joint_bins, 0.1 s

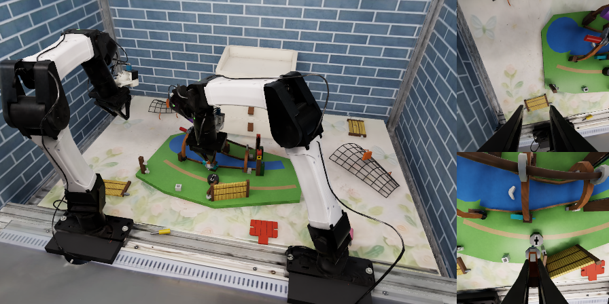R joints 61 117 101 -67 11 66, 233 44 116, 21 0 -98, -11 -99 -2, 11. L joints 7 79 77 -75 6 23, 272 326 209, 24 -7 -97, -27 -96 1, 41. Camera -467 -153 704, 77 15 -62, 20 -98 0

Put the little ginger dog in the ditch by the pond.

128 128 124 130 128 128 0 128 128 128 128 128 129 116
